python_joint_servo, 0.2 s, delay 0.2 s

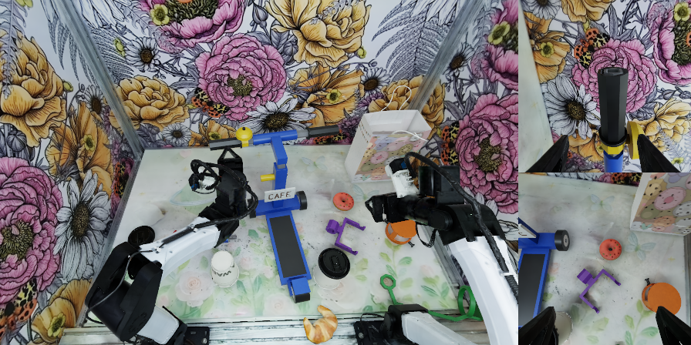R joints 0 59 69 -59 -6 -7, 275 -282 263, 66 12 -74, 18 -98 -1, 94. L joints -35 87 54 31 -44 -90, 428 147 280, 99 15 -4, 5 -3 100, 65. Camera -109 72 860, 64 -2 -77, -3 -100 0
right.servo_j([0.008, 1.029, 1.213, -1.034, -0.112, -0.125])
right.gripper.move(0.094)
left.servo_j([-0.609, 1.522, 0.937, 0.535, -0.765, -1.564])
left.gripper.move(0.065)

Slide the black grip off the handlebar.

left.servo_j([-0.614, 1.530, 0.940, 0.592, -0.780, -1.566])
left.gripper.move(0.066)
